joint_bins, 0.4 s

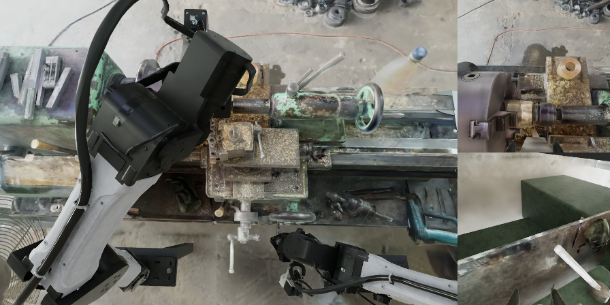R joints 72 73 17 -4 1 -105, 82 -72 921, 17 48 -86, 0 87 49, 21. L joints -40 103 132 -82 -27 -30, 354 111 1301, 72 0 -69, -1 -100 -1, 24. Camera 102 52 1722, 28 2 -96, 2 -100 -2

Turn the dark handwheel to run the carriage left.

128 128 128 128 128 127 56 128 128 128 128 128 128 0
